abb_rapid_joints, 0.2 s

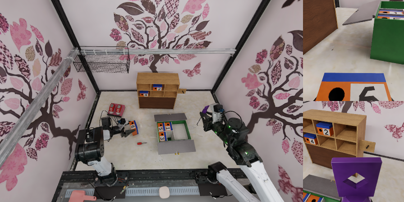R joints 16 36 49 -26 -2 -1, 253 -221 336, 92 31 -23, 33 -95 1, 20. L joints 10 97 31 19 75 48, 311 197 94, 34 -92 -21, -94 -34 -3, 64. Camera -112 77 890, 64 -2 -77, -2 -100 1
T_ROB_R: MoveAbsJ [16.3,35.5,48.9,-26.3,-2.5,-0.7], vmax, fine, tool0;
T_ROB_R: g_MoveTo 19.8;
T_ROB_L: MoveAbsJ [10.0,97.2,31.1,18.8,74.8,47.7], vmax, fine, tool0;
T_ROB_L: g_MoveTo 64.0;

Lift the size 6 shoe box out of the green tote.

T_ROB_R: g_MoveTo 15.3;
T_ROB_L: MoveAbsJ [10.2,97.3,31.0,17.8,75.7,47.6], vmax, fine, tool0;
T_ROB_L: g_MoveTo 59.5;
